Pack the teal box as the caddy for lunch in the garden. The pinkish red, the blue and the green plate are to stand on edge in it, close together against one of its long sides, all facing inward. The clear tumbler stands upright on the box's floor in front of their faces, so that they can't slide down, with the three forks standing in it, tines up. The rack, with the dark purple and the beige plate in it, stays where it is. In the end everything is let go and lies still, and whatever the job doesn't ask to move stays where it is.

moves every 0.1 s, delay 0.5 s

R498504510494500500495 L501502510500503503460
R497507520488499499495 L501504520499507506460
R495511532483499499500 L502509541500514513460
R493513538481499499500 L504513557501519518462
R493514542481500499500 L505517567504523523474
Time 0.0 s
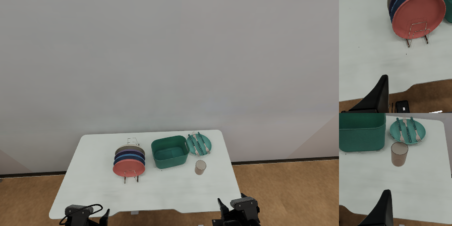C546 R571688300491561579599495515099 L426691290504565576599504491100

R492513544482500499500 L506518569507524524490
R491513547484500499500 L508518567510524525500
R491514548485499500500 L508517564512523525500
R491518551485499499500 L510515560516522524500
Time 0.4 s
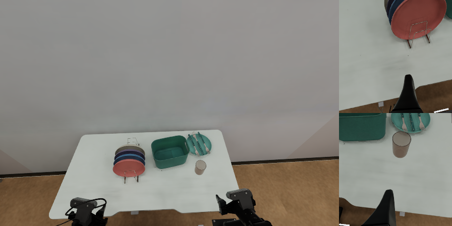C546 R569693307492575565598496517095 L426695300506568573597514479037

R491521553485499499500 L510513557518521524500
R490526556486500499500 L512514554517521523500
R489529557487499499500 L512514551515520523500
R488535559487499499500 L510512540513515519500
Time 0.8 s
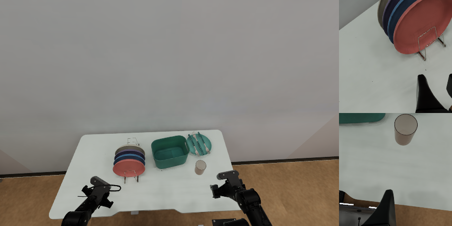C546 R567699320494589546598497518095 L427702321507566575581540457027

R488537561488499499500 L507509531511511515500
R488539560489500499500 L504502519508505508500
R488540558490500499500 L503499510505502503500
R490530544493500500500 L502497505
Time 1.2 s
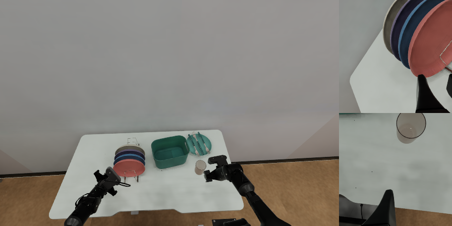C546 R563709336496596526598499518095 L429708339509557582554566448027

R493521529495500500500 L502498503
R496510514 L501499503
R497503506 L501499503
R498500503 L501499502
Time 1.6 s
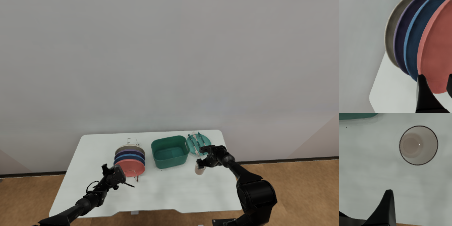C546 R559722355498599512598499519095 L430712346510553584539576448027

R498499502 L501498502
R498499502 L501498501
R498500501
hold
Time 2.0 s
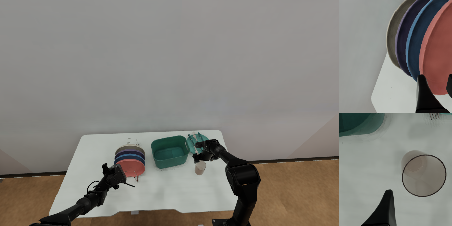C546 R557728362499600509598500519095 L431712346510552585539576448027

hold
hold
hold
R501510501500506500500 L501504508
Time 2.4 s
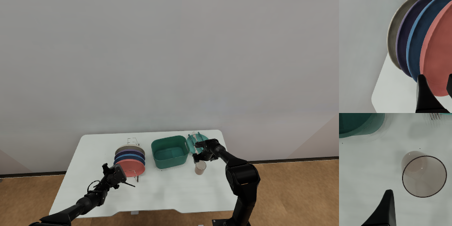C546 R557728362499600508598500519095 L431711347510552585539576449027

R501521501500512500500 L502508517
R501531501500515500500 L503511522
R501538501500514500500 L503511523
R502538500501509500500 L503511521
R503536500501504500500 L503510520
R503529500 L502509517
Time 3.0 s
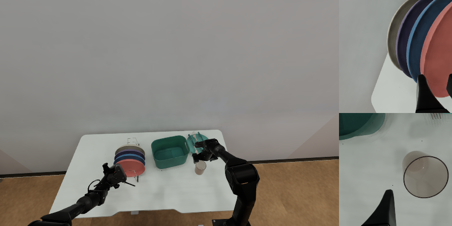C546 R557731363499600507599500511095 L431713350510552585539576448027

R502525500 L502509515
R502515499 L501506509
R502508498 L501503504
R501504498
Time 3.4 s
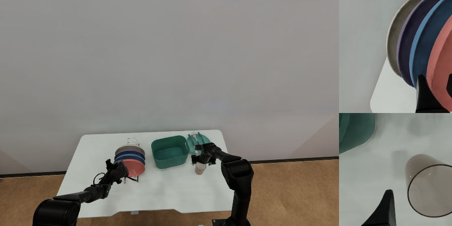C546 R556741363499600507600501501095 L432717356510552585539576449027

R501503498
R501503498
R502502498
R502502498
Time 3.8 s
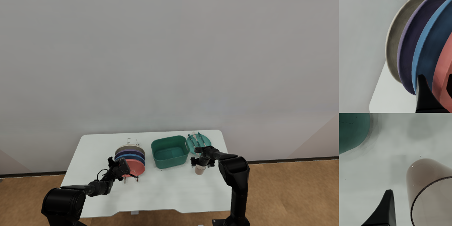C546 R557747363499600508600501501095 L432719360510552585539576449027

R501501498
hold
hold
hold
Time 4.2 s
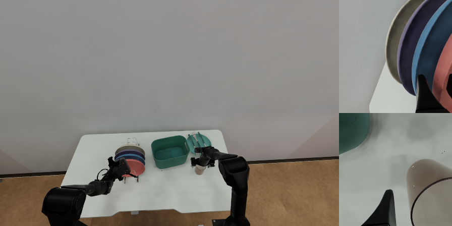C546 R557747363499600508600501501095 L432719360510552585539576449027

hold
R500499500500500500495 L500500500500500500495
R500500500500500500495 L500500500500500500495
R500500500500500500492 L500500500500500500492
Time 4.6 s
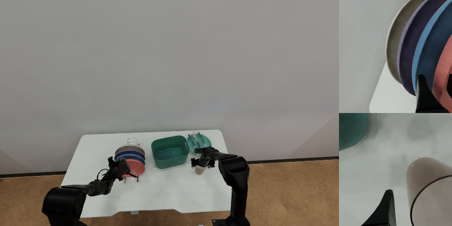C546 R557748362499600508600501501094 L432719360510552585539576449026

R500500500500500500492 L500500500500500500492
R500500500500500500492 L500500500500500500492
R500499501500500500492 L500500500500500500493
R500500500500500500492 L500500500500500500494
R500500500500500500492 L500500500500500500495
R500500500500500500492 L500500500500500500495
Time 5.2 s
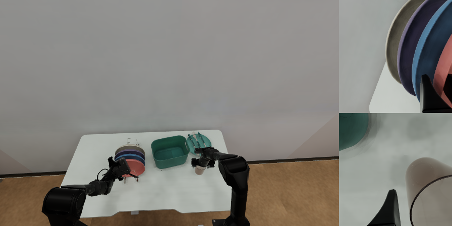C546 R557748362499600508600501501085 L432719360510552585539576449017

R500500500500500500492 L500500500500500500495
R500500500500500500492
R500500500500500500492
R500500500500500500495
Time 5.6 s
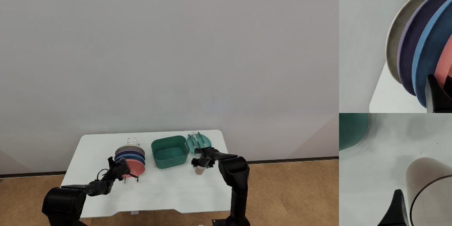C546 R557748362499600508600501501074 L432719360510552585539576449005

R500500500500500500495
R500489501500500500506 L500493497501500499506
R500477502 L500487495504500500500
R499458502 L500475495504500500500
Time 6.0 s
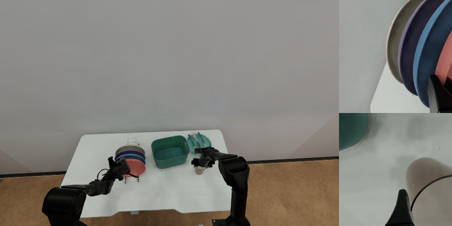C546 R557748362499600508600501501068 L432719360510551585539577449003

R498443504502499500500 L500466495504500501500
R493430507505498500500 L496457498503499503500
R489424509507497500500 L493452502502498504500
R476423512509494501500 L495447502501499503500
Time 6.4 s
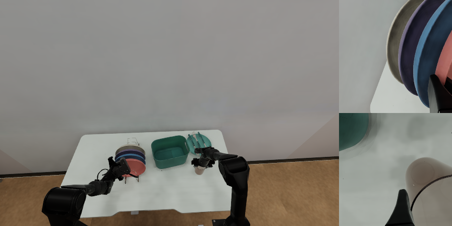C546 R557745362499600507600501501067 L432717360510550586540577450003

R465423515509492501500 L499444500
R448437521508489502500 L503454498501502501500
R437451526507487503500 L506466497501504500500
R429471530505487503500 L505482497500503500500
